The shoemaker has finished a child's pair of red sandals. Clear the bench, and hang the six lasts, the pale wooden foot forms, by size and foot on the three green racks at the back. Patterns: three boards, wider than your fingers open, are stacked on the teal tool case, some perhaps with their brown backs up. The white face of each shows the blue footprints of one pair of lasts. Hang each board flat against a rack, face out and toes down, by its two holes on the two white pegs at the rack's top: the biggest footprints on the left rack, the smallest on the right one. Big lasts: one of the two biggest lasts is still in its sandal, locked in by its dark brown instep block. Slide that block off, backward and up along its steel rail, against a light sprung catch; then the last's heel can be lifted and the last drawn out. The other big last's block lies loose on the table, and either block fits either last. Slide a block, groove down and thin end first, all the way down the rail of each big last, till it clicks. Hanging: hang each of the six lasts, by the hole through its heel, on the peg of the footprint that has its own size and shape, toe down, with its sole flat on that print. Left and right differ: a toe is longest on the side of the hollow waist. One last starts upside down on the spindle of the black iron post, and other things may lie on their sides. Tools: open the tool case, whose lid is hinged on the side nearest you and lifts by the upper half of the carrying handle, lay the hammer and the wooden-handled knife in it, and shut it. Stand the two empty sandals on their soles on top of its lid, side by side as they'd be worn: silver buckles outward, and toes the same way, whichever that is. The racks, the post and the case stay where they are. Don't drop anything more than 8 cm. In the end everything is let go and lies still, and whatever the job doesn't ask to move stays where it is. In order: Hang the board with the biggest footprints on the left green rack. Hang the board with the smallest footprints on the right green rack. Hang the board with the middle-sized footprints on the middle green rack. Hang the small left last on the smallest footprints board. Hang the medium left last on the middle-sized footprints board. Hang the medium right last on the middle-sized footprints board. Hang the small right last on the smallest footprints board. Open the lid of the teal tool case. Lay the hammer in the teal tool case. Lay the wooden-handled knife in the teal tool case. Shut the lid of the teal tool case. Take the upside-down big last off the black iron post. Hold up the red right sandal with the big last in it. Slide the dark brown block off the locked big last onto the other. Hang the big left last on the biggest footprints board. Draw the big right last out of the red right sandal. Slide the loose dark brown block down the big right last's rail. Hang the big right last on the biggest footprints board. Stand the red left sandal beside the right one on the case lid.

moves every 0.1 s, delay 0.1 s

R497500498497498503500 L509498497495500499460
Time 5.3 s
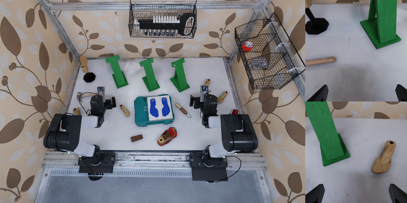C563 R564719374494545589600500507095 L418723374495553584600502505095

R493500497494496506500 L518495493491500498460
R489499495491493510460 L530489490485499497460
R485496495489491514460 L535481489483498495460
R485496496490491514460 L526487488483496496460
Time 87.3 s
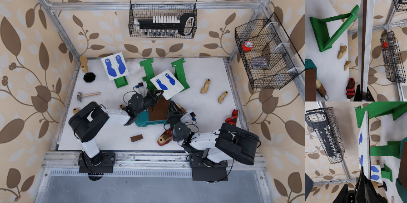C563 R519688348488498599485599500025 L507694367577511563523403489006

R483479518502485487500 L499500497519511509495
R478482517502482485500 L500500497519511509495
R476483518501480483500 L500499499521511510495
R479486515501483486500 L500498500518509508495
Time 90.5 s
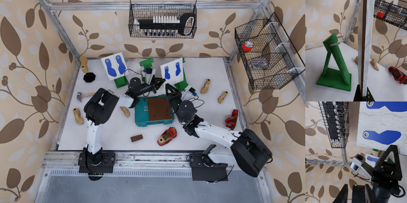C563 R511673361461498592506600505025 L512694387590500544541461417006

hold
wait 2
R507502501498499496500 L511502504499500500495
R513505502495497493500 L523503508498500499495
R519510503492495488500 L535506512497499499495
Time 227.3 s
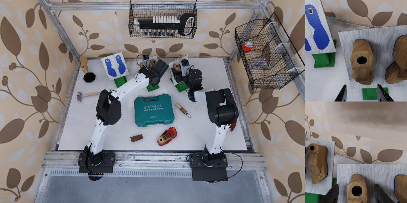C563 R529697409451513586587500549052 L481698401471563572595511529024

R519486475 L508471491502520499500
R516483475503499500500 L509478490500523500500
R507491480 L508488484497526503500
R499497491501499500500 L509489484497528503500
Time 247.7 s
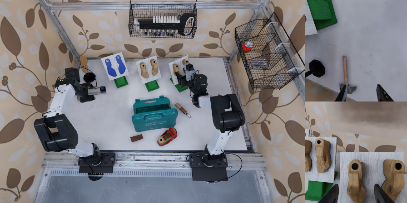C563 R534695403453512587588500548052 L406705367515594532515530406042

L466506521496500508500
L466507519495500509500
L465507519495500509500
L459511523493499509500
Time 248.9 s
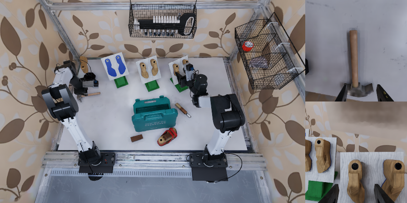C563 R534695403453512587588500548052 L383725384505600506518505402042

L478504504494500506500
L481501501495500505500
L484500499497500505500
L486500499499501505500
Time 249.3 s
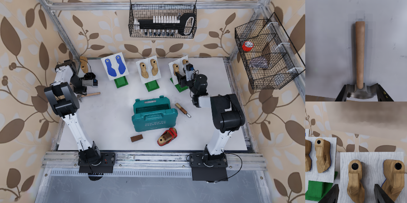C563 R534695403453512587588500548052 L381728385504600501519500402042

L487501499500501505500
L488504500500501504500
L488507500500501504500
L488506501500501504500
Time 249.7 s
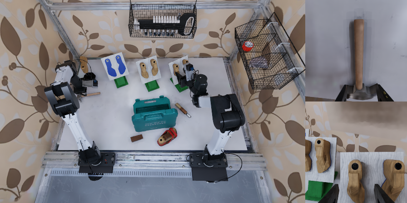C563 R534695403453512587588500548052 L381729385503600500519500402042

L488504500500501504500
L488501501500501504500
L488499500500501504500
L488499500500501504500
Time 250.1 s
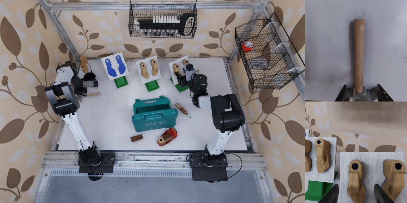C563 R534695403453512587588500548052 L381730385504600500519499402042

L488499501500501504500
L489499501501501504500
L492498502501501503500
L496497503
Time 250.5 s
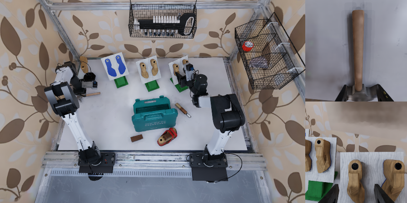C563 R534695403453512587588500548052 L378731384501600499519499402042

L499497503
L500497503
L500497503
L500498502
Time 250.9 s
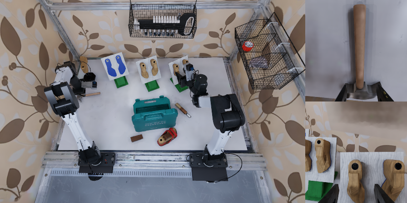C563 R534695403453512587588500548052 L377730385500600500518500402042

L501498501
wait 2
L501505500
L501510500
L501514500500499500500
L502514498
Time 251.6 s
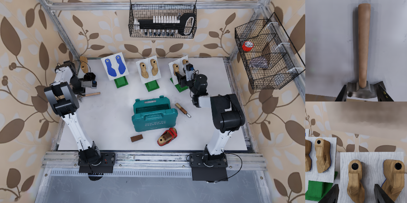C563 R534695403453512587588500548052 L377731386499600502518502402042

L502516496
L502517495
L503519494
L502519493498499500500
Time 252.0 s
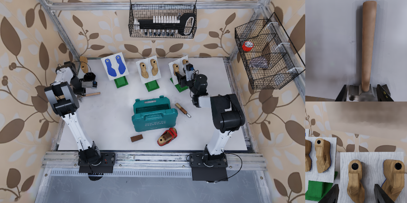C563 R534695403453512587588500548052 L377733387499600502518503402042

L502519494
L502516494
L501511496
L502509496
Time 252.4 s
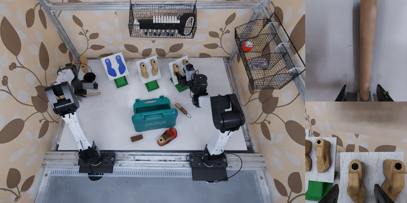C563 R534695403453512587588500548052 L377736386498600503518503402042

L502509495
L502509494497499499500
L503509493497499499500
L503508494497499499500
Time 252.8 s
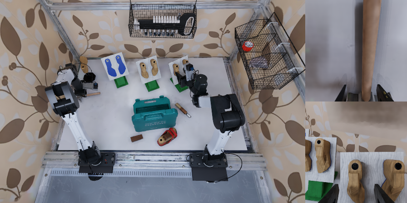C563 R534695403453512587588500548052 L377737386498600502518503402042

L502505495
L501502498
hold
hold
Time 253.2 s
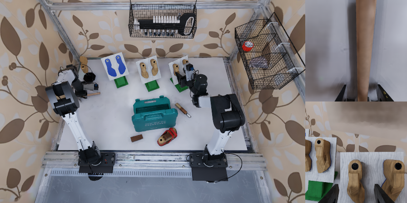C563 R534695403453512587588500548052 L377738385499600501519501402042

hold
L500499500500500500460
L500499500500500500460
L500499500500500500481
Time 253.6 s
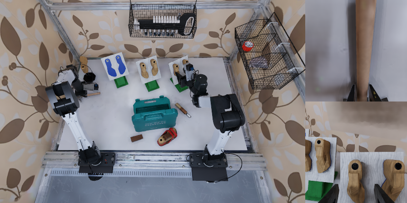C563 R534695403453512587588500548052 L377738385499600501519501402013

L500499500500500500488
L500499500500500500488
L500499500500500500488
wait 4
L499490501501500501490
L499480503503500501490
L499469503503500501490
L499457503503500501490
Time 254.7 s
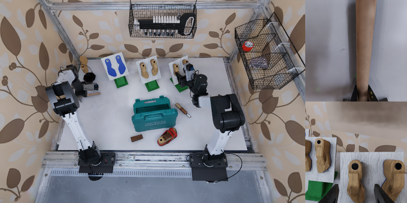C563 R534695403453512587588500548052 L377738384499600499519499402013

L506452504505501501490
L514452504506502500490
L525459494504502498490
L535467487502501496490
